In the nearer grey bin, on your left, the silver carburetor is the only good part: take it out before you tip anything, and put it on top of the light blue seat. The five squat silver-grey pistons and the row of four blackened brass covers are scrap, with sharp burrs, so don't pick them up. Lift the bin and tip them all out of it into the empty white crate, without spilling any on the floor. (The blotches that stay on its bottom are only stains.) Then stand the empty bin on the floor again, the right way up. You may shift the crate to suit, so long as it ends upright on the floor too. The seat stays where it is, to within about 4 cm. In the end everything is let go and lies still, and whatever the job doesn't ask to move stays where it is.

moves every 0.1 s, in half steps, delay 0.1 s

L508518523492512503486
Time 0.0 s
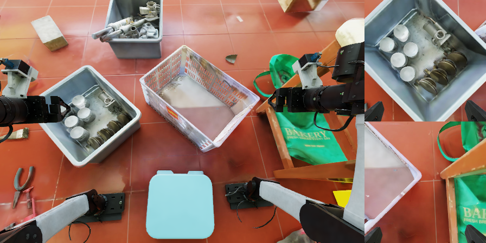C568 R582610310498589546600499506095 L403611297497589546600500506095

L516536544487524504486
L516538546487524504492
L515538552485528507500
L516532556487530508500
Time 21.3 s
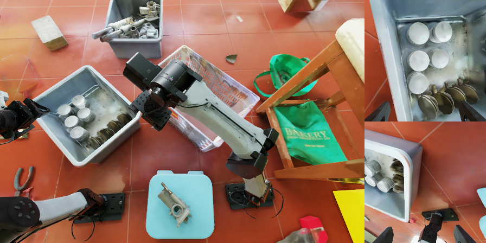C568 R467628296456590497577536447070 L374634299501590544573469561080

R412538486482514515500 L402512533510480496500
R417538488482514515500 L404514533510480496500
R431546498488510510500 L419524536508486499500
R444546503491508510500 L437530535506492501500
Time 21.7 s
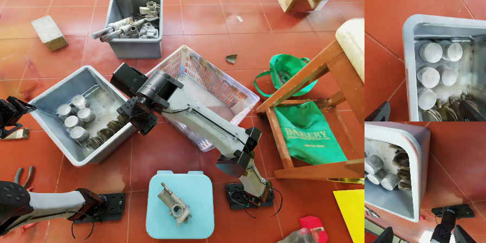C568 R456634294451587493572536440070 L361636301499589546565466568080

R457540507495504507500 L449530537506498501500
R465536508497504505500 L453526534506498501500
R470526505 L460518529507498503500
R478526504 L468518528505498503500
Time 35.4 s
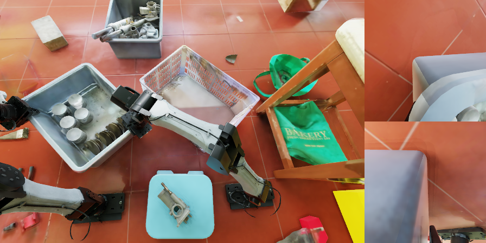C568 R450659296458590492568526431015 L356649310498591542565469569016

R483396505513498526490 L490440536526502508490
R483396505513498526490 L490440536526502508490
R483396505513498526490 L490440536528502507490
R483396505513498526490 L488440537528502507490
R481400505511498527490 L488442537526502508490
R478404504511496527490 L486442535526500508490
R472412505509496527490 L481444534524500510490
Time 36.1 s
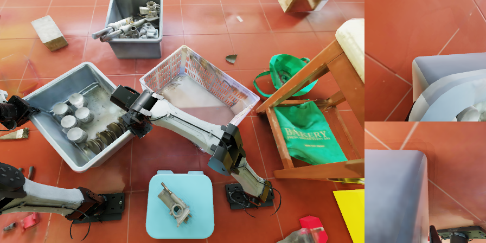C568 R452657295459591493568525431015 L358648311500590543566468568016

R468418503509494529490 L477446532524498512490
R466420506509494529490 L477448532524498512490
R466420504509494529490 L475448533524498512490
R466420504509494529490 L475448533524498512490
R466420504509494529490 L475448533524498512490
R466420506509494529490 L475448533524498512490
R466420506509494529490 L475448533524498512490
R466422506509494529490 L475450533524498512490
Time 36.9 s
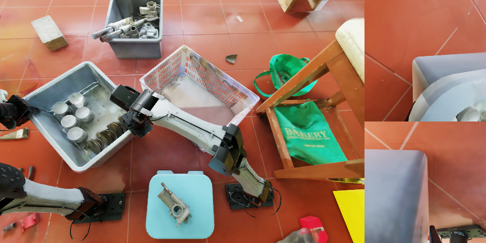C568 R452655295459591494568526431015 L358647311501590543566467568016

R466426502507494527490 L477456530522498510490
R467432499505494528490 L476466528518498511490
R467436497502494526490 L476476526516498509490
R469440495502494526490 L476480524516498509490
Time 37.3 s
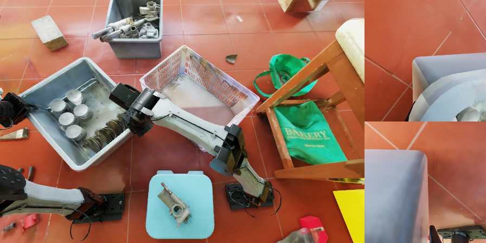C568 R452654296458591496567529432015 L358644312500589546566466567016

R469440495502494526490 L476482524515498508490
R469440495500494524490 L478480524516498509490
R469440495500494524490 L476480524514498510490
R469440495500494524490 L476482524514498510490
R467442496500494526490 L476482524514498510490
R467442496500494524490 L476482524514498510490
R467444496502494524490 L475482522514498510490
R467444496500494524490 L475482522514498510490
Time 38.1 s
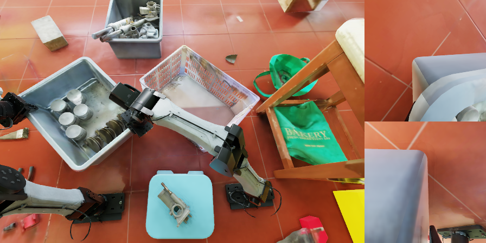C568 R452653296458591496567529432015 L358643312500588547566465567016

R467446496500494524490 L475484522514498510490
R500500500500500500490 L500500500500500500490
R500500500
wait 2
R501470496503500506490 L503468504505500503490
R505440491506500509490 L507438505507502505490
R512400490510500512490 L518394509514502508490
R523366490515502518490 L529364513520502511490
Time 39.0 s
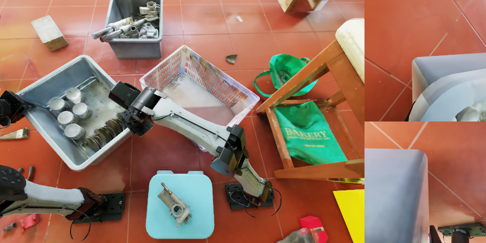C568 R452650296457590497566530432015 L359639312500588548567464566016

R535346492517500519490 L540352518524502512490
R541338493520500521490 L547352526528502511490
R547336500520500525490 L553360536530502511490
R548338506523496527490 L556372543530502509490
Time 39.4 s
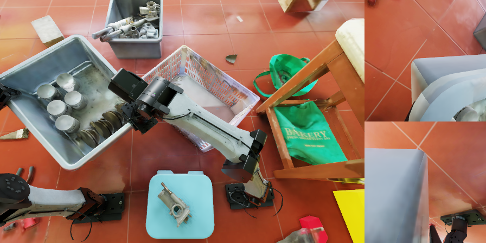C568 R459631295453588505563538433015 L366615313496582557569461561016

R556350517526496524490 L565388550528502507490
R562360528530496521490 L571396557527502505490
R556382533530496521490 L565414560525502506490
R546398535530494521490 L554428558524500508490
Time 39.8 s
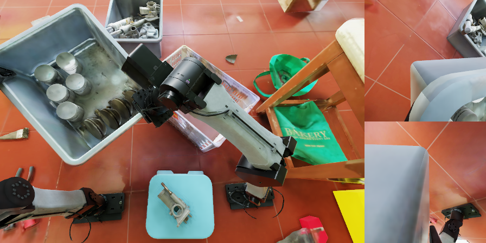C568 R472613297450586513561545435015 L380596318498574567571454553016

R535412537528494520490 L544440557522498508490
R511434531522492521490 L521460549516496509490
R508438535524492520490 L519460554518496511490
R513438542524492520490 L527460562520496511490
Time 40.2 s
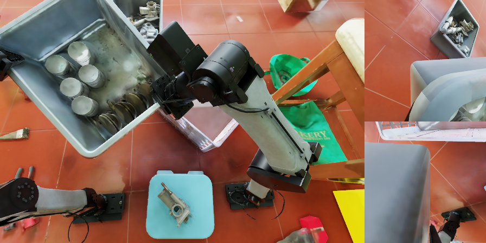C568 R483603300451585520560550438015 L392587321501569572571449548016

R525434551527494518490 L537456573522496508490
R514440546525494518490 L524462569520496509490
R515440550527494518490 L527462577522498508490
R518446556527496518490 L533470588522498508490
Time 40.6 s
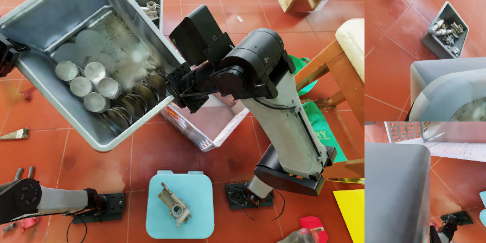C568 R492598303450583525560554441015 L401580324501564577571446545016

R525446563527496516490 L543476600521500507490
R516452558525496516490 L531482596519500505490
R516450560527496516490 L533480600523498504490
R517448566529496515490 L537474597525498506490
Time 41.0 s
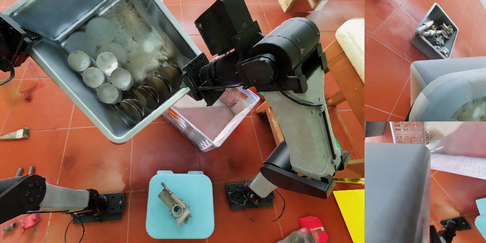C568 R501594308452582530560556443015 L411577329503561580572443540016

R526444571533496515490 L546466602527498505490
R515446566531496515490 L535468600527496505490
R520448572533496515490 L540468603529496503490
R523448575535496512490 L544470602531496503490
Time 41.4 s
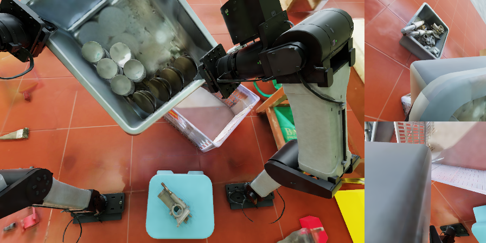C568 R511591312453581535559559445016 L420574335506557582572440536016

R530448582537496512490 L553468607533496503490
R519452576535496512490 L540468603531494503490
R522452579536496510490 L544468604533494503490
R525452585536494510490 L548468603533494501490
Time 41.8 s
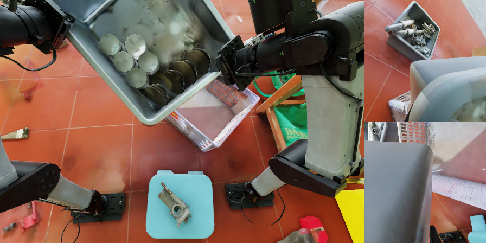C568 R520588317455579541559561447016 L430573341510552585571437531016

R532454594538494508490 L555470608535492500490
R521458588536494508490 L539470601535490500490
R522470594534494506490 L540478605535490500490
R525476599531494505490 L544486604533490501490
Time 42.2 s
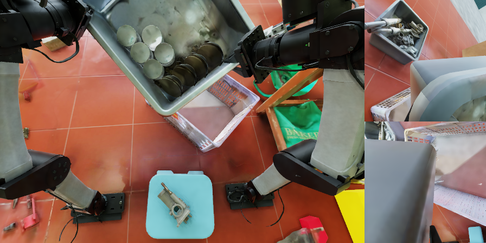C568 R530585323457577548559564451016 L440572348514547587569432525016

R535478610535494502490 L554488613534490498490
R526478605533494503490 L541486609534488498490
R525482611535494502490 L541488611536488498490
R524482620536492500490 L539488607538486496490
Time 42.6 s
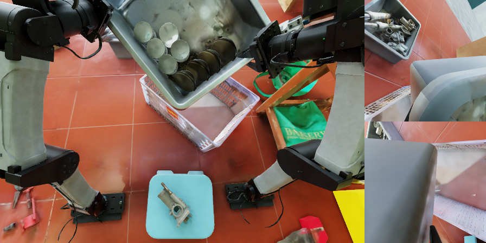C568 R540584327461576552560564452016 L451574355519543588567429520016

R530486631538490500490 L543488612540484495490
R521486624536490500490 L534488606538484496490
R522488632538490498490 L535494612539484493490
R522490640538490496490 L533496612541482491490
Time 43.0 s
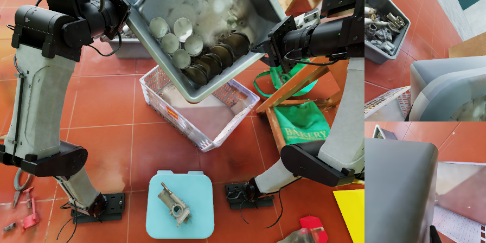C568 R550583332465574557562564455016 L461576362524537590564425515016

R529488647541490493490 L536496618545482488490
R519486637540490495490 L526490605541482491490
R522468632547494492490 L532478606549484488490
R524450628555496487490 L534464606556486482490
